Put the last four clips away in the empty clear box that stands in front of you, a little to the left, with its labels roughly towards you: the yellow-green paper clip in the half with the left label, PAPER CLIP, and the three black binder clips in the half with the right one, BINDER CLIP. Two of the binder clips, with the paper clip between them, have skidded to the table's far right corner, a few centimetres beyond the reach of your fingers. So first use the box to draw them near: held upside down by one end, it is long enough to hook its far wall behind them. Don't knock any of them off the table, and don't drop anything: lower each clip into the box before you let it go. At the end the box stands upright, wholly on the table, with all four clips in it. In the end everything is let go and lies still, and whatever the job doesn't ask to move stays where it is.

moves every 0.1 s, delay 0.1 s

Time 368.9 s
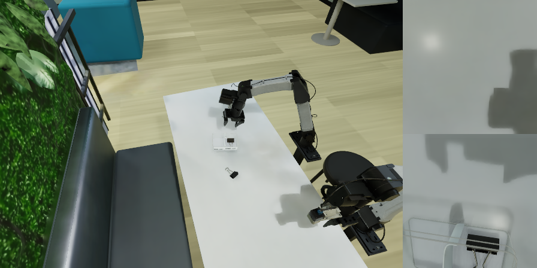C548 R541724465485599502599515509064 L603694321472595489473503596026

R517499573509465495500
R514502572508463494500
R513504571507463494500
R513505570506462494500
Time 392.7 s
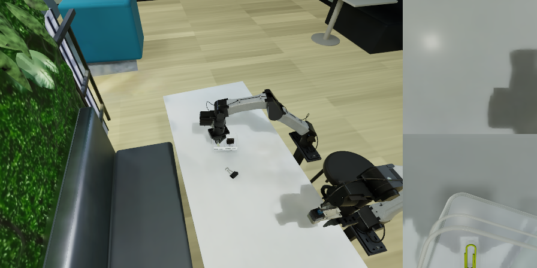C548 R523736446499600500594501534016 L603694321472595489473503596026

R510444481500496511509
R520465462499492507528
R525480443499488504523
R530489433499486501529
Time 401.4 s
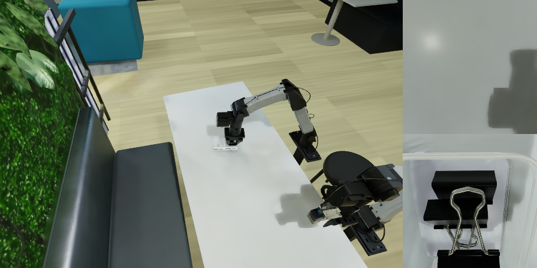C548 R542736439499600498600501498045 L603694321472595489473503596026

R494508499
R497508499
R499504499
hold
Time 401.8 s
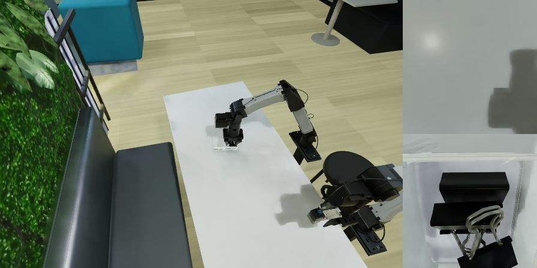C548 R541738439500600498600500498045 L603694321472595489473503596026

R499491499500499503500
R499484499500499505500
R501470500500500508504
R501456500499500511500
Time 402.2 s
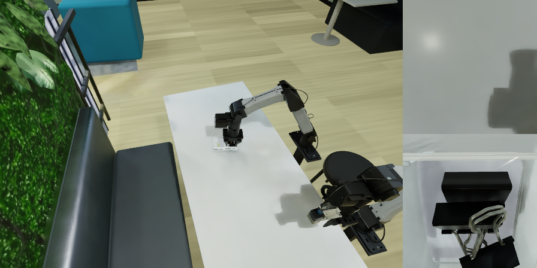C548 R540737439499600498600501499046 L603694321472595489473503596026

R501443500499500514509
R503439500499500515507
R504444500499500514509
R505449500499500512506
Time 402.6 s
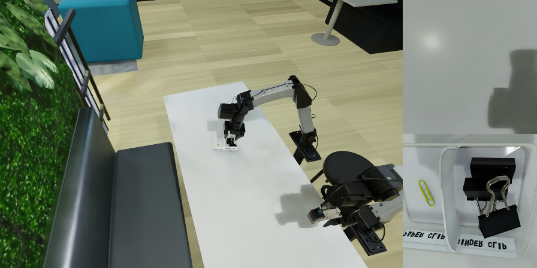C548 R539721439483598497599517498057 L603694321472595489473503596026

R505465500500500508500
R504477500500500506500
R503485500500500504500
R503488501500500503500
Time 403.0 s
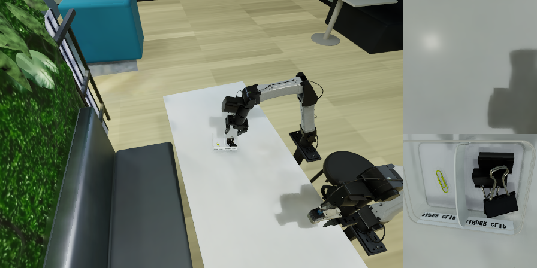C548 R539716439479598497598521499060 L603694321472595489473503596026

R503487501500500503500
R503487501500500503500
R503489501
R502493501
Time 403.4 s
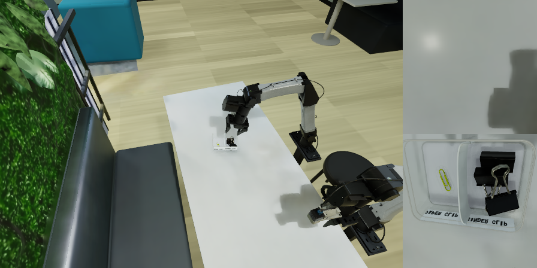C548 R540713439477597497597523499060 L603694321472595489473503596026

R502499501
R502503500
R501503500
R501503500
R501502500
R501503500
R501502500
R501502500
R501502500
R501502500
R500502500
R500502500
R500502500
R500502500
R500502500
R501502501
R501502501
hold
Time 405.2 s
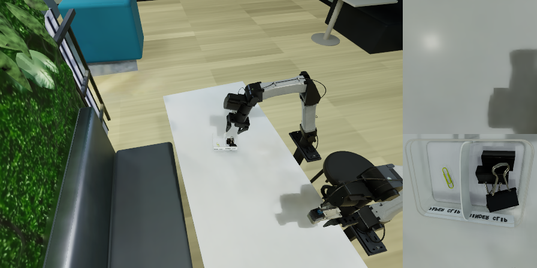C548 R540712439476597497597524499060 L603694321472595489473503596026

hold
hold
hold
hold
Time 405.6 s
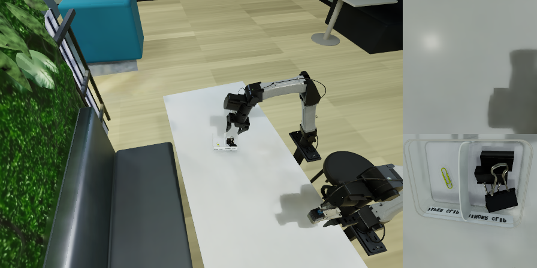C548 R540712439477597497597523499060 L603694321472595489473503596026

done
